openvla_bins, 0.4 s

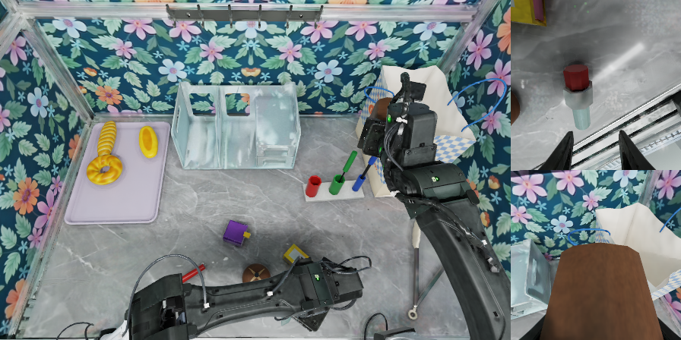R 282 -87 652, 24 -47 85, 96 24 -14, 73. L 104 328 720, 5 55 84, 80 48 -36, 43. Camera 853, 1 -53 -85

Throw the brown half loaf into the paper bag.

186 91 134 124 129 125 173 128 128 128 129 129 126 122
